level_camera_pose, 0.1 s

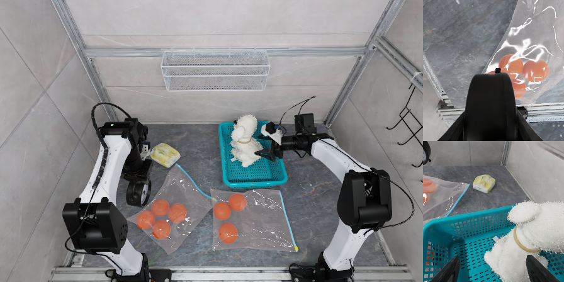R 190 689 555, -85 44 28, 26 -11 96, 77. L -255 685 393, -5 100 -5, 99 4 -13, 52. Camera 889, 0 77 64, 100 0 0
R548672389415544528526489596077 L436671348495600495599504487052

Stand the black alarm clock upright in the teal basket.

R544669385416548525523489597080 L443669353502600499599498515011
